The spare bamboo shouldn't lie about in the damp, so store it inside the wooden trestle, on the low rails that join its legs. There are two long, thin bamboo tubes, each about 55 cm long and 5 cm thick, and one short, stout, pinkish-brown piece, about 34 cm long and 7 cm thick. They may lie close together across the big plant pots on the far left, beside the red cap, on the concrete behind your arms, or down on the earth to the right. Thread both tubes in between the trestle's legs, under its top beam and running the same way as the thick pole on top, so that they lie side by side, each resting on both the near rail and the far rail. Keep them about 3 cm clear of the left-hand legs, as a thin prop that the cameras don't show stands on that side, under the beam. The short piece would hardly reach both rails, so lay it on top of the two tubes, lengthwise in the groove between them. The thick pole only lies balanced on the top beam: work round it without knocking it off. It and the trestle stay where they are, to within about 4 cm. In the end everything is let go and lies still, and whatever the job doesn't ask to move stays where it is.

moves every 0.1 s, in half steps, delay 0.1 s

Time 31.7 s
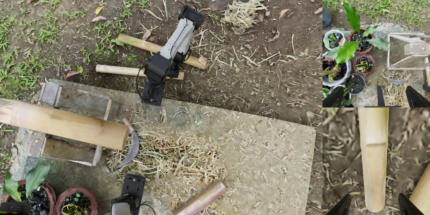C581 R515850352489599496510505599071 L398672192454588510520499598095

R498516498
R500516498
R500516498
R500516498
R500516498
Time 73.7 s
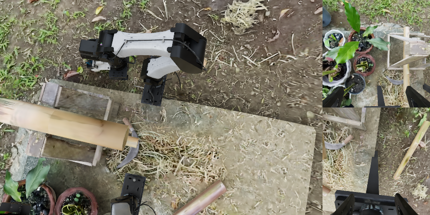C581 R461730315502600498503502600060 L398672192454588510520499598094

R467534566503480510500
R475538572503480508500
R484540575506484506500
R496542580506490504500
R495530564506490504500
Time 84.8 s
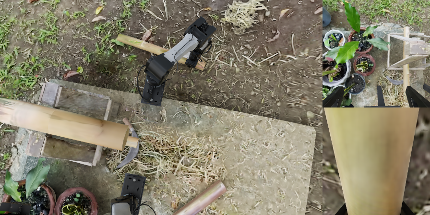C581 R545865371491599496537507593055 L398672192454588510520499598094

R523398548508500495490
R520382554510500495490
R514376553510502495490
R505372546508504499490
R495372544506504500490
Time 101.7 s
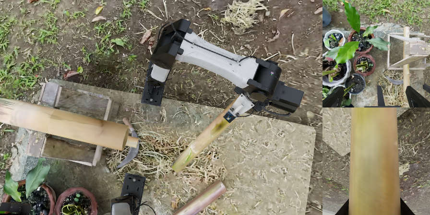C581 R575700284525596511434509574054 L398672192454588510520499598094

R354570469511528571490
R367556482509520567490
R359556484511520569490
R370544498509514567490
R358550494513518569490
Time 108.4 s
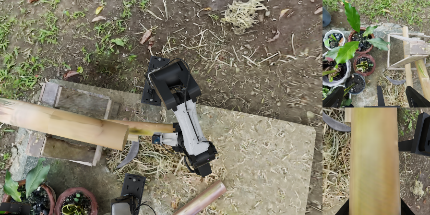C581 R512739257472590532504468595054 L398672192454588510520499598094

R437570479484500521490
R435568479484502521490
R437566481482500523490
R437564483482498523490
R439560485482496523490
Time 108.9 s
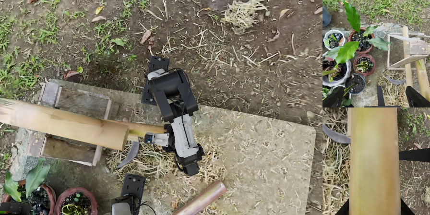C581 R502751256465589529510472596054 L398672192454588510520499598094

R439556487482496523490
R439552487482494523490
R439548489484492523490
R437542489484490523490
R435538487484490523490
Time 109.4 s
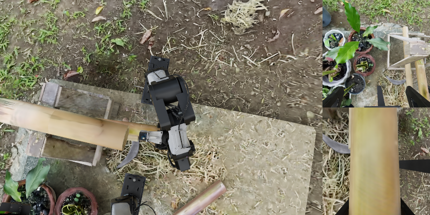C581 R494760257458587525513479597054 L398672192454588510520499598094

R433532489482488523490
R431528487482488523490
R429524489482486523490
R427520485482486523490
R427518483480484523490
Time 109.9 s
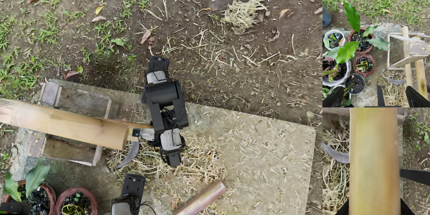C581 R485766259453586520514485598054 L398672192454588510520499598094

R427514481480484523490
R427512481480484523490
R430510477478486522490
R432508475478486522490
R434508473476488520490
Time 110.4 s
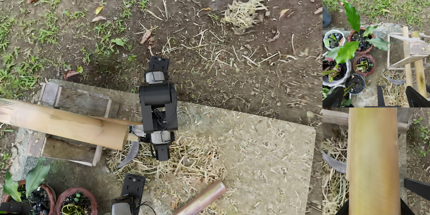C581 R476770262450585516513489599054 L398672192454588510520499598094

R436510473476488520490
R438514473477490518490
R442518474479490516490
R444522474481492517490
R448522476483492515490
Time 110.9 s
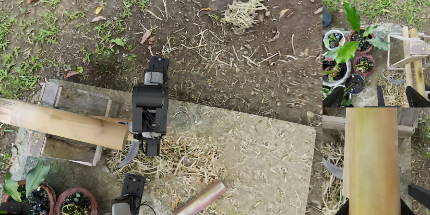C581 R469775264451586512513493599054 L398672192454588510520499598094

R452520476483494515490
R458518477483494515490
R462516477483494515490
R468508474483494515490
R470502476485494515490
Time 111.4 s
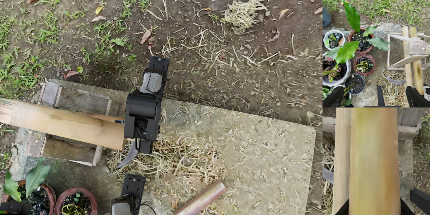C581 R464780266452587513514493599054 L398672192454588510520499598094

R469500480485496515490
R471502486487498515490
R471500488489498515490
R473500488489498515490
R471500486487498515490
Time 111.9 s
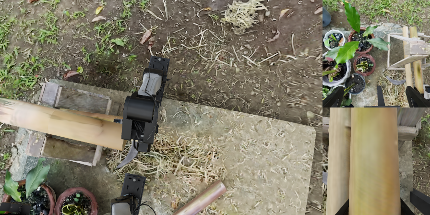C581 R463782267452587514515493599054 L398672192454588510520499598094

R473500486487498515490
R473498486489498515490
R475496486489498515490
R475494486489498515490
R475494486489498515490
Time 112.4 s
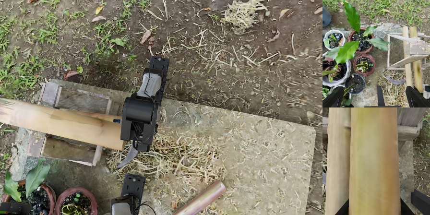C581 R463783267452587513515493599054 L398672192454588510520499598094

R475494486489498515490
R477494484489498515490
R479492484489498515490
R479492482491500513490
R481490483491500511490
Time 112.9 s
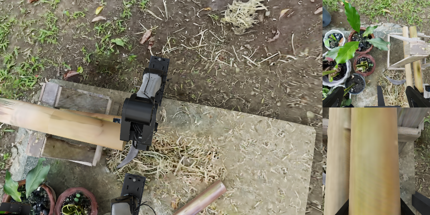C581 R462783268451586511514495599054 L398672192454588510520499598094

R485492483493500510490
R493494485496498506490
R499498488
R505500488
R505502490
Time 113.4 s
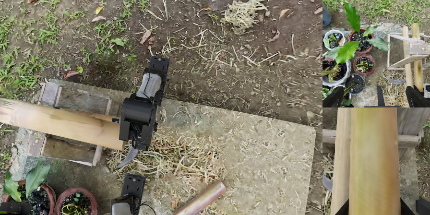C581 R459782267446583510515498599054 L398672192454588510520499598094

R505502492
R504502494
R504502496
R504502496
R504502496
R504502496
R504502498
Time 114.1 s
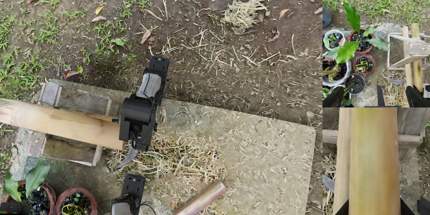C581 R459782266446583509515499599054 L398672192454588510520499598094

R504502498
R504502498
R504502500
R502508498
R502514498498498500490
R500518500
R500522502
R498520504500498502490
R498520504
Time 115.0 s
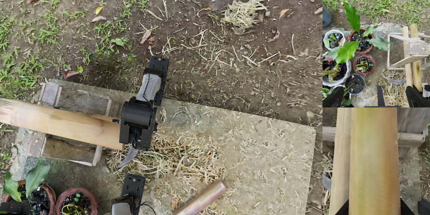C581 R459784266446583509514498599054 L398672192454588510520499598094

R498522506502498502490
R498524506
R495524508502498504490
R495522510502498504490
R495518510
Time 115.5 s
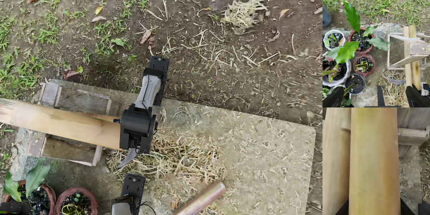C581 R459789268446583510513497599054 L398672192454588510520499598094

R495512508502500504490
R496508502500502502490
R496506498498502500490
R496506494494504498490
R497506490490506497490
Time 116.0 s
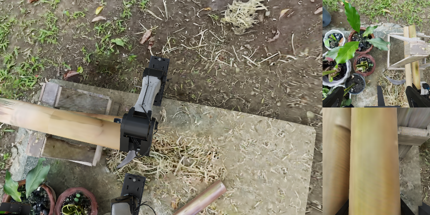C581 R459790268445583510512496599054 L398672192454588510520499598094

R499506486488508495490
R499506482486508493490
R499506480484510493490
R500506478485512491490
R500504474483512491490
R500502472483512491490
R502500476485510491490
R502500478487508491490
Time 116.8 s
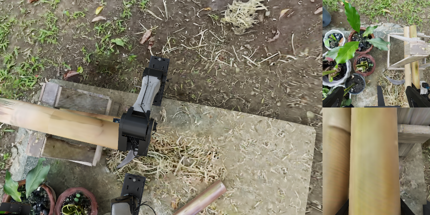C581 R459791267447584509516499599054 L398672192454588510520499598094

R503500482488506493490
R503500484488504493490
R503498484488504493490
R501498484490504493490
R501498486490502495490
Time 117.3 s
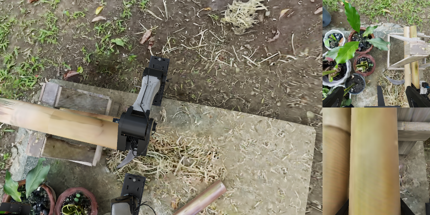C581 R459791266448585508518502598054 L398672192454588510520499598094

R503500490494500498490
hold
hold
hold
hold
R500504502
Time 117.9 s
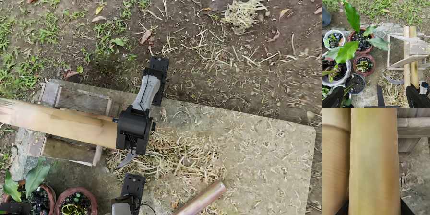C581 R459791264450586506520505598054 L398672192454588510520499598094

R500508504
R500512506
R501516508
R501518510
R501520510
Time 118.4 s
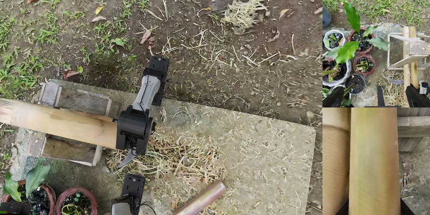C581 R459791264449586504520507598054 L398672192454588510520499598094

R501516510
R501514508
R501512508
R501510508
R499510510
R499510510
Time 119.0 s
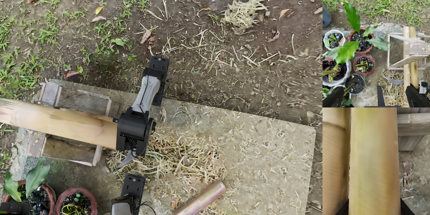C581 R459792264450586504520507598054 L398672192454588510520499598094

R499508508
R502506506
R502504506
R502502506
R502500504
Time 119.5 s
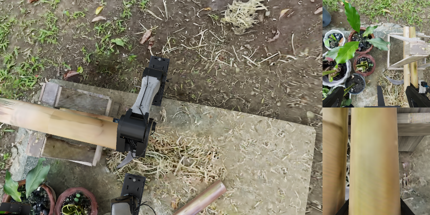C581 R459793265449586505520506598054 L398672192454588510520499598094

R502500504
R502500504
R502500504
R502500506
R502500504
R502500504
hold
R500500506
R500500504
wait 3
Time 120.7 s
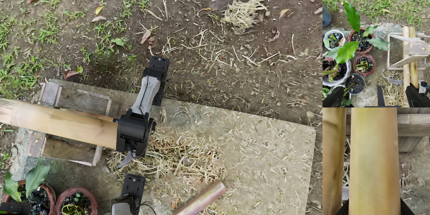C581 R459793265449586506519504598054 L398672192454588510520499598094

hold
hold
R500500496496502500514
R500500496
R500500496
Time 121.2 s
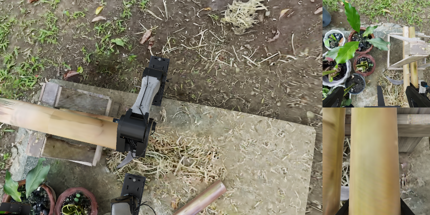C581 R459793265449586506518504598061 L398672192454588510520499598094

R506504498498504496488
R510506501499504492488
R510506501499502492493
R510506503499502492500
R510506499498502494500
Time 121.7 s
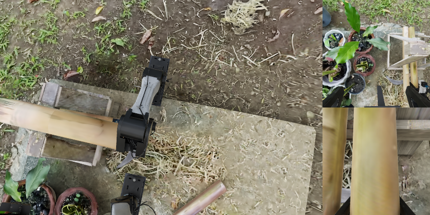C581 R458793265447585506518505598056 L398672192454588510520499598094

R508506499498502494500
R506504500
R504502504
R504500506500500498508
R502500506500500500508
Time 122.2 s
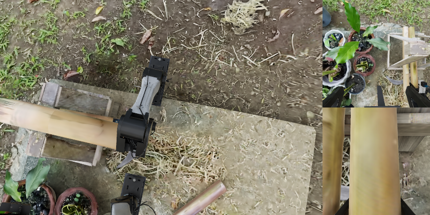C581 R459794265449586505519506598057 L398672192454588510520499598094

R500500504
R500500504
R500488504
R500478504496500502500
R503466508498500502500
R504458506
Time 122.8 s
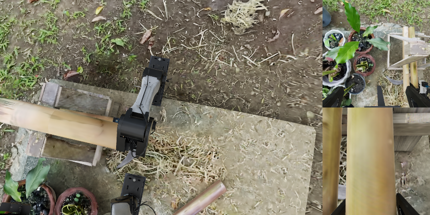C581 R459792266450586505519506598063 L398672192454588510520499598094

R507456509502502502500
R509456513506504500500
R513456515510504501500
R517458519512504501500
R520460526516504501500
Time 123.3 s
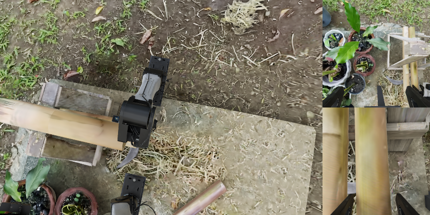C581 R460785266450587505522507597063 L398672192454588510520499598094

R520460528516504501500
R520460522514504501500
R521458512510504503500
R528460504508502503500
R532462502506502500500
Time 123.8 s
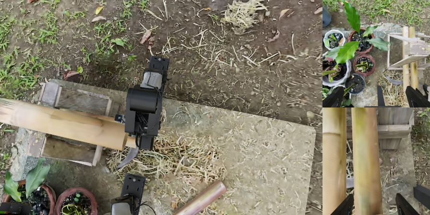C581 R465778268451587511523501597063 L398672192454588510520499598094

R536462501506502498500
R540464499506500496500
R547466485502494496500
R548470477498490498500
R538476479498490498500
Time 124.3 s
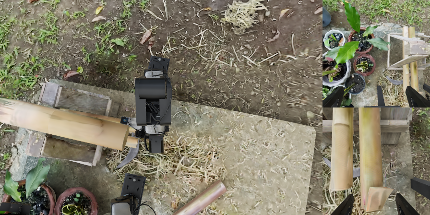C581 R473771265452587509520501598063 L398672192454588510520499598094

R532482480498492498500
R527486484498494498500
R527488484498494498500
R525490484498494498500
R521490486
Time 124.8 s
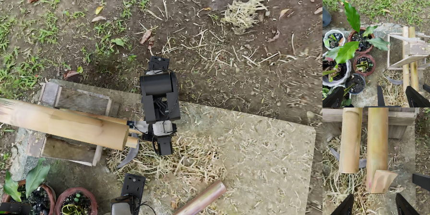C581 R480769261453588505515503599063 L398672192454588510520499598094

R519490485498494500500
R517490487
R517490487498494500500
R515490489
R511492491
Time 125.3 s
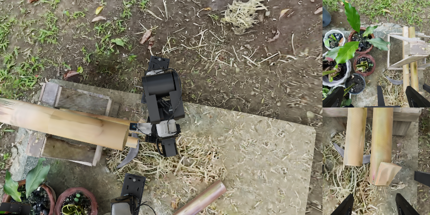C581 R483769259454589502512504599063 L398672192454588510520499598094

R506492494
R504492494
R502492496
R502492496
R502492494
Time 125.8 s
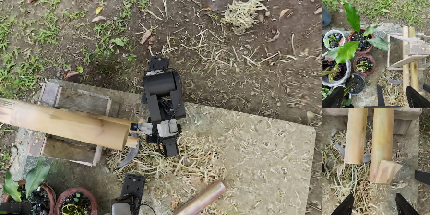C581 R484769258454589502512504599063 L398672192454588510520499598094

R502494494
R502494494
hold
hold
hold
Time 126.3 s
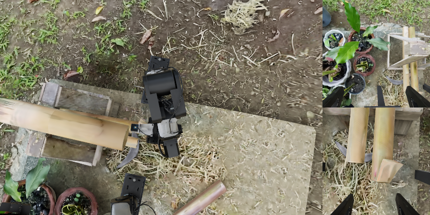C581 R484768258454589502511504599063 L398672192454588510520499598094

hold
hold
R529502492500496494500
R559502486501494488500
R559504488501494488500
R561508482501492486505
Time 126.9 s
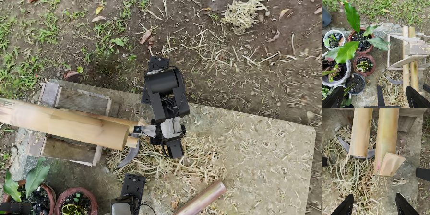C581 R489767255456590498507505600063 L398672192454588510520499598094

R560512480501490488505
R570514469499486488500
R556514478499488490500
R554516476499488490506
R556518472499484490506
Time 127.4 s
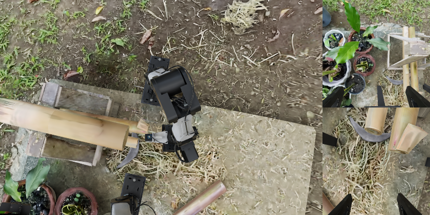C581 R502767248463592491498509600069 L398672192454588510520499598094

R571520457497478488500
R561520464497482490500
R559520466497482490505
R563522467497480490505
R575524457495476488500
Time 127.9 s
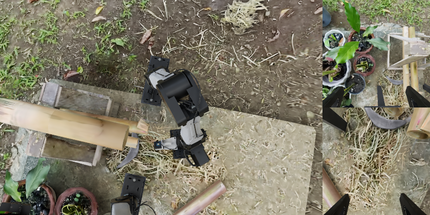C581 R513767241470594483488514598076 L398672192454588510520499598094

R557522468497482490500
R557524466497482490506
R561526464497480490506
R577528456495476488500
R584530452493474487505
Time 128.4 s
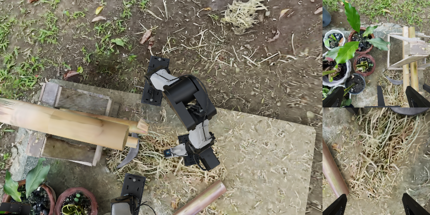C581 R524769234476594478479517596083 L398672192454588510520499598094

R584530450491474487505
R582532452493474487500
R582534452493474487500
R582536452491474487500
R580536452491474487500
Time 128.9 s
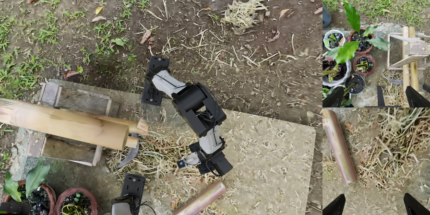C581 R541772223488594469465526590087 L398672192454588510520499598094

R580542452491474487500
R580544448491476487500
R578544450491476487500
R576550451491476487500
R574554451491476487500
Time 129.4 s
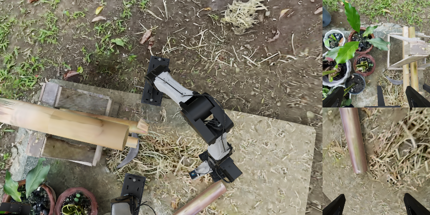C581 R555778214498593462455533583087 L398672192454588510520499598094

R570556453493478489500
R564566453493480489500
R558572454495482492500
R547568463496484494500
R530572470498490496500
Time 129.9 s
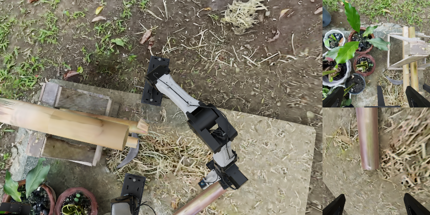C581 R567787204507591459449539577087 L398672192454588510520499598094

R518568477498494498500
R512566479
R505560484500498500500
R503552484
R501546486
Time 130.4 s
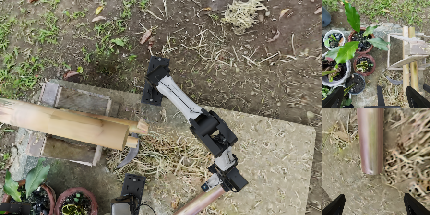C581 R571796200508591459448539576087 L398672192454588510520499598094

R497544488
R495544492500500500500
R492546493
R492546493
R492544493
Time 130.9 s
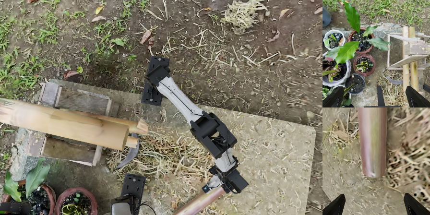C581 R572800198508590458448540576087 L398672192454588510520499598094

R490538493
R490534495
R488530497
R488528497
R488528497
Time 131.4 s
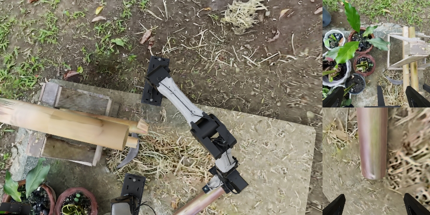C581 R573801197508591458448540576087 L398672192454588510520499598094

R488528497
R490526497
R494514496
R502502494
R509494493
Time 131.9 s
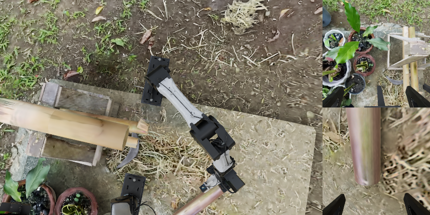C581 R570806198507591459448538576087 L398672192454588510520499598094

R508494497
R506496498
R504498500
hold
hold
